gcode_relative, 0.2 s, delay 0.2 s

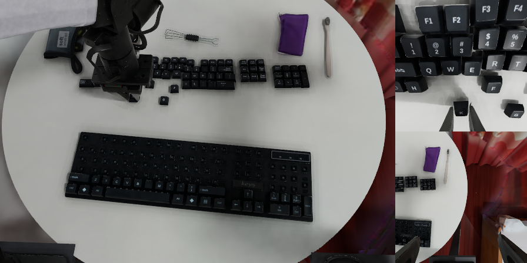R 280 -354 295, 45 2 -89, -1 -100 -3, 92. L 339 139 20, -1 1 -100, -1 -100 -1, 16. Camera 26 -13 535, 42 3 -91, 3 -100 -2

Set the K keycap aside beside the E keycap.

T2 G91 G1 X0.0 Y0.0 Z0.0 A0.0 B0.0 C0.0 S29.7
